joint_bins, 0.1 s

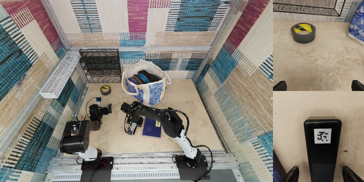R joints 55 133 109 -67 0 -105, 255 58 24, 1 -2 -100, 34 94 -1, 67. L joints 4 90 25 41 11 -3, 398 306 89, 91 -11 -39, -7 -99 12, 97. Camera -134 53 879, 65 -1 -76, -2 -100 0

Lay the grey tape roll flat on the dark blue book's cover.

128 127 132 118 127 128 179 127 128 131 120 122 120 254
